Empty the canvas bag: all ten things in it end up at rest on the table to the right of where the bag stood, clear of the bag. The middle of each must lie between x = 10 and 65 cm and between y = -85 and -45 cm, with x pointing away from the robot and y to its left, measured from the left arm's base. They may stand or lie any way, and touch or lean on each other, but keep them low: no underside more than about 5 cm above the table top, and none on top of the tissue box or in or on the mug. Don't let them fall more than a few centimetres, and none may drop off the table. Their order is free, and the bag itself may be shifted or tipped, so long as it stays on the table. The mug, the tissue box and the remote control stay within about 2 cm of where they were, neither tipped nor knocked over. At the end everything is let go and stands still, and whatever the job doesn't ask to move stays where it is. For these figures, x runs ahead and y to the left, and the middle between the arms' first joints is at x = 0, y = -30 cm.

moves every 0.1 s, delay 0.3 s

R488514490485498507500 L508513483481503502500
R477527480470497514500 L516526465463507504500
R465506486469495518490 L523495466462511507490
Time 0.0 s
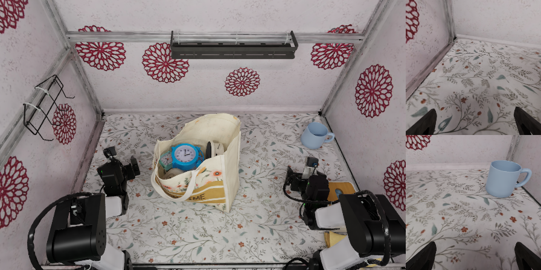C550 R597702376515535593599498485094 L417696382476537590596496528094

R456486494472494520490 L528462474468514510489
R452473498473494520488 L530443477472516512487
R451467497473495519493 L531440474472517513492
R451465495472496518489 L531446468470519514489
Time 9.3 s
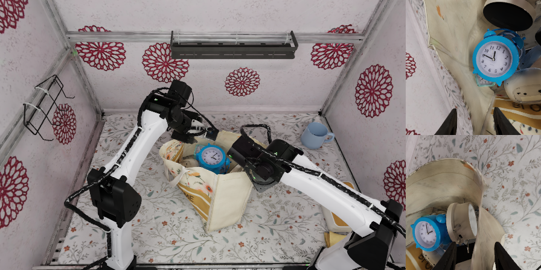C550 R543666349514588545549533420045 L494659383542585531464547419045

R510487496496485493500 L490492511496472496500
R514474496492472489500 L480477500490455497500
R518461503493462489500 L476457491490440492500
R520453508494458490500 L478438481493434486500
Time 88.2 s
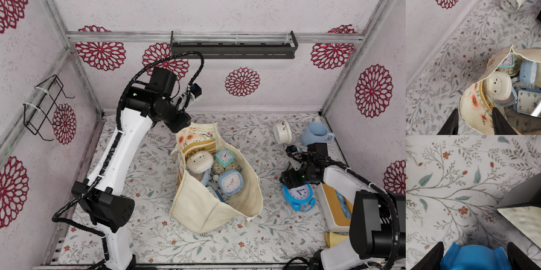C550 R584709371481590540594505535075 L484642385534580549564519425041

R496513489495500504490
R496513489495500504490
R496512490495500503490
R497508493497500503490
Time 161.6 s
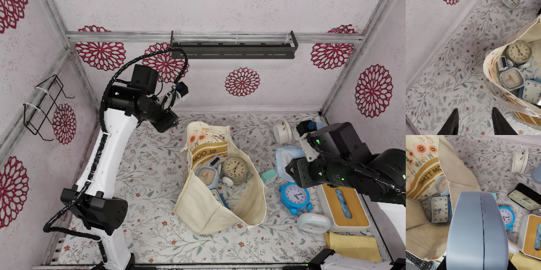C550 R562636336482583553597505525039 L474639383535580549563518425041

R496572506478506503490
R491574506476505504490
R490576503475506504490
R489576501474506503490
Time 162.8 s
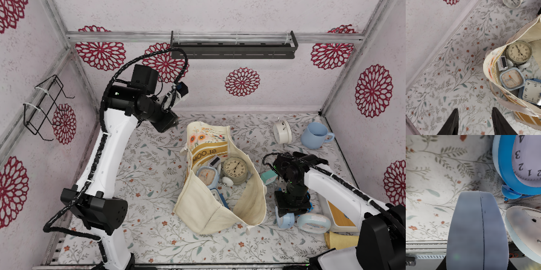C550 R571701329502599484600498501039 L474639383535580549563518425041

R497505500497501502490
R497504499497501502490
R497504498496501502490
R498504498496501502490
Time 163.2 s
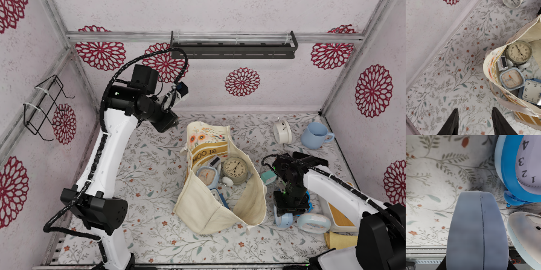C550 R570703330501599486600499501039 L474639383535580549563518425041

R498503498497501502490
hold
hold
hold
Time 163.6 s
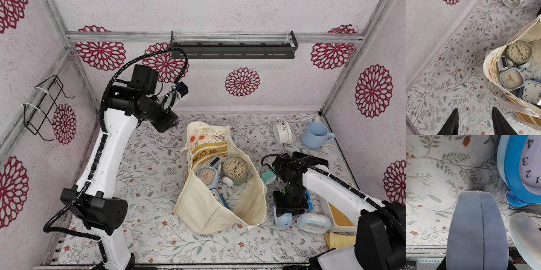C550 R570704330500599484600500500039 L474639383535580549563518425041

hold
hold
hold
R501500500500500499522
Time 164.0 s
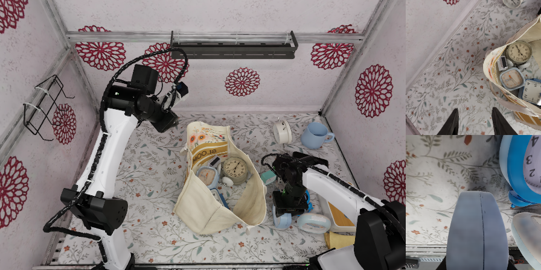C550 R569704329498599483600501500039 L474639383535580549563518425041

R501500500500500499522
R501500500500500499517
hold
hold
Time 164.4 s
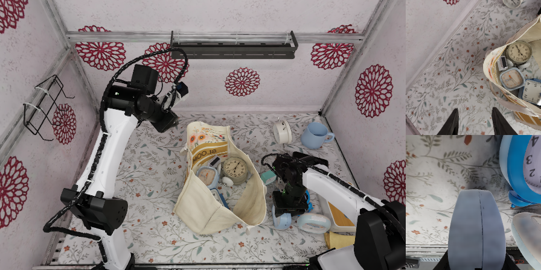C550 R569704329498599483600502500051 L474639383535580549563518425041

hold
R501481495500497502500
R503462490500494503500
R502437492511492508494
R500421495522490512494
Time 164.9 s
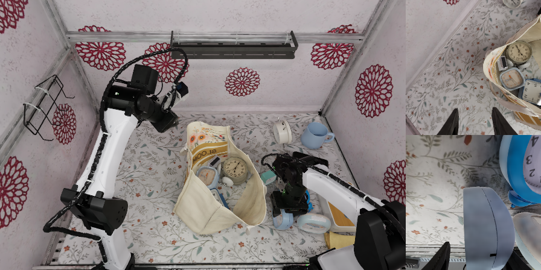C550 R569704329499599483600501500060 L474639383535580549563518425041

R497414494529487513490
R493415495530485512493
R484420498528481510489
R476423500526478509492
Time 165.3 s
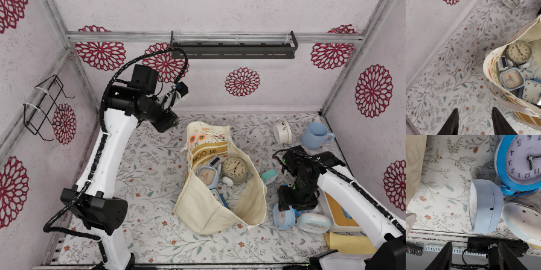C550 R570686329492600498599508507053 L474639383535580549563518425041

R458431503522473507488
R446438506519471506492
R432456510512474503489
R426472517507479501493
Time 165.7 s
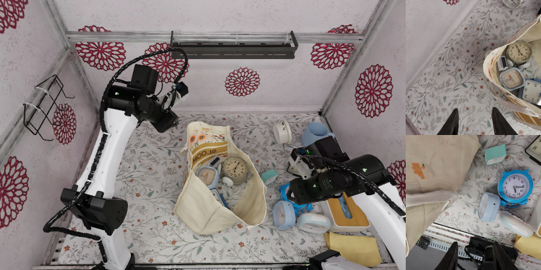C550 R565659329479594525595514527039 L474639383535580549563518425041

R424499522502486497495
R427515526500493495500
R435532528500499493500
R440539531502501494500
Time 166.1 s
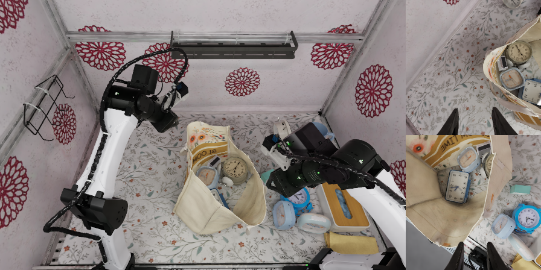C550 R543647331469591526582512556027 L474639383535580549563518425041

R455550530503502494500
R466557529503501493500
R480564522503493492500
R487567518503483491500
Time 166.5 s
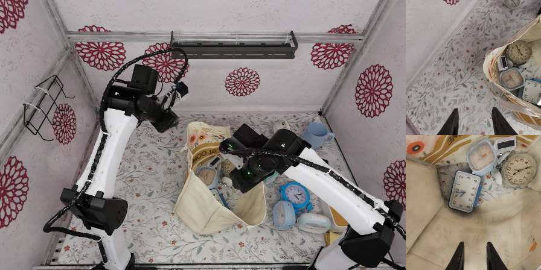C550 R523662338480597517579506561026 L474639383535580549563518425041

R495564513502470491513
R498558511501460492513
R497543512502453496521
R496530511502449499514
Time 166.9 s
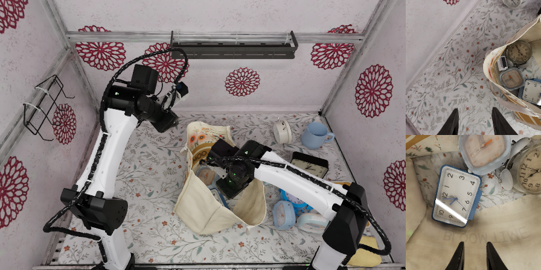C550 R520685342493599511575498567029 L474639383535580549563518425041

R494517511503448503521
R493512509502449504515
R493509506502452505519
R493507505502455505512
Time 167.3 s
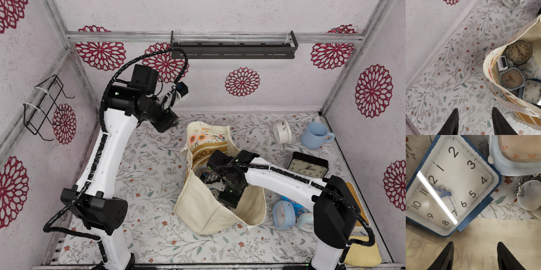C550 R522700343498600506540495591055 L474639383535580549563518425041

R493505503502459505515
R493503502502463505509
R494502502502471505512
R497502501501478505508
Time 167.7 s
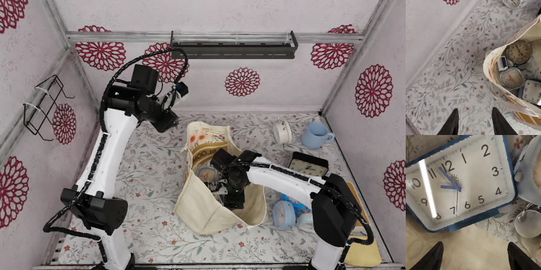C550 R521702344493600505497495600079 L474639383535580549563518425041

R497501501500486504500
R496499501500491504500
R495498500500495503500
R495498500500497503500
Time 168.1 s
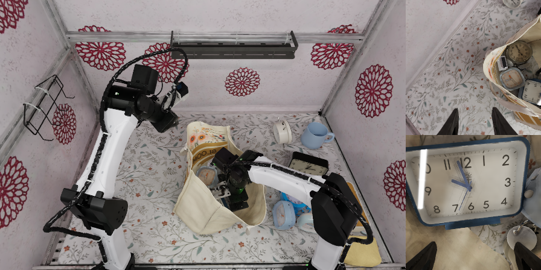C550 R521704345489599504471493596093 L474639383535580549563518425041

R495498500500498503500
R495498500500498503500
R496498500500498503500
R497498500
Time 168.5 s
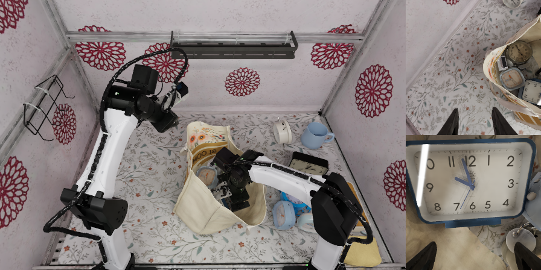C550 R521704345489599503467493594093 L474639383535580549563518425041

R498498500
hold
hold
hold
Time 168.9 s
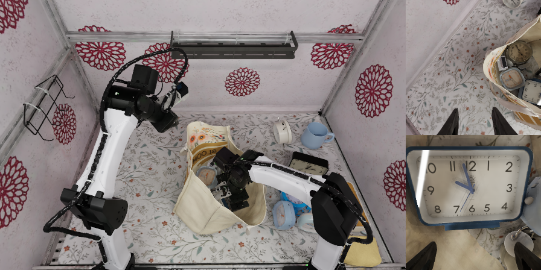C550 R520703345487599503465493594093 L474639383535580549563518425041

hold
R500505500500500499500
R500512500499500498500
R500520499497500496500
R500527498495500494500
R500532497493500492500
R499532497493499492500
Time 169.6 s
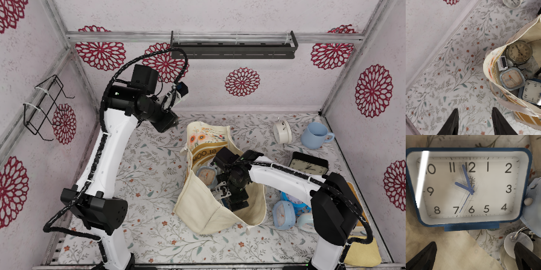C550 R520704345486599502465493594093 L474639383535580549563518425041

R498524498495499494500
R497516500497500496500
R496508501
R495504502
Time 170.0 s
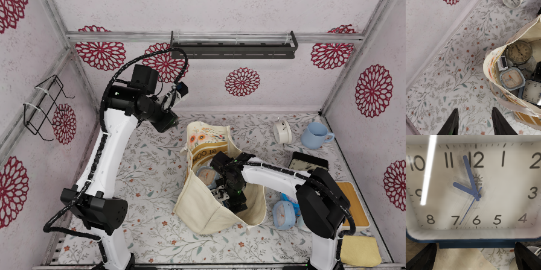C550 R521713344493600496465501594093 L474639383535580549563518425041

R496503502500500499472
R496503501500500499472
R497504500499500499484
R497504500499500499484
